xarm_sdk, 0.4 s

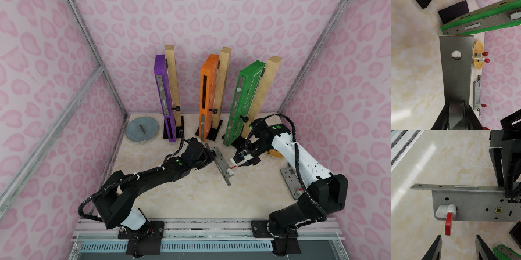R 248 -140 195, -8 56 -83, 84 48 24, 38. L 298 -30 164, 50 -68 -54, 10 -57 81, 20. Camera -111 59 883, 63 0 -78, -1 -100 0
right.set_servo_cartesian([248.4, -139.8, 195.4, 163.7, -30.7, 128.0])
right.set_gripper_position(348)
left.set_servo_cartesian([298.0, -30.1, 164.2, 123.5, -12.6, 28.3])
left.set_gripper_position(181)

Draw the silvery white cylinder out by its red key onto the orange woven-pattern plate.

right.set_servo_cartesian([242.4, -142.4, 192.8, 165.2, -30.8, 126.8])
right.set_gripper_position(342)
left.set_servo_cartesian([297.9, -30.2, 164.2, 123.5, -12.5, 28.3])
left.set_gripper_position(0)
